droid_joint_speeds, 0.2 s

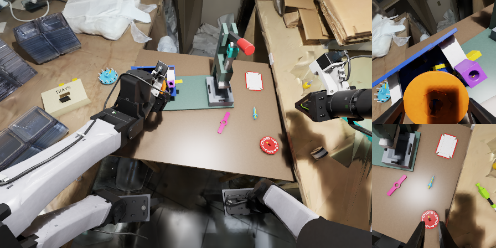R joints -37 69 74 -72 -22 -43, 242 -332 227, 51 9 -85, 18 -98 0, 19. L joints -26 77 42 3 -14 18, 377 95 153, 85 -14 -51, -38 -84 -39, 77. Camera 32 10 599, 41 -4 -91, -6 -100 1

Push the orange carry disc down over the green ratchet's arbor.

[0.00, 0.00, 0.00, 0.00, 0.00, 0.00, 0.79, 0.00, 0.05, 0.02, -0.03, -0.04, -0.01, 0.61]
